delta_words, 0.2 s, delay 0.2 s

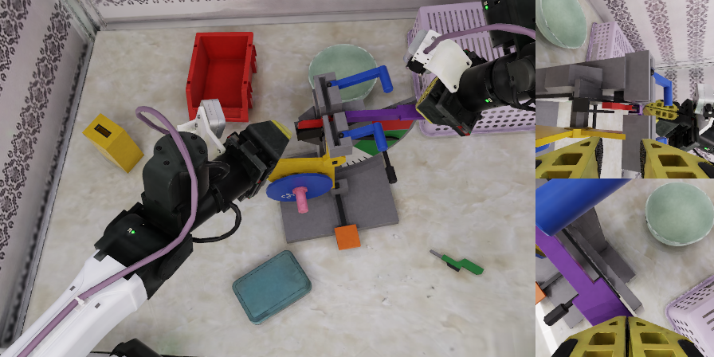R 148 633 388, -52 80 31, 52 0 85, 0. L -59 593 323, 65 34 68, 39 -92 8, 23. Camera 853, -12 91 41, 99 13 0

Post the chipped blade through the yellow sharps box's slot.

R right 3 down 28 near 12 tipnear 3 cw 1 tipright 1 L close 1
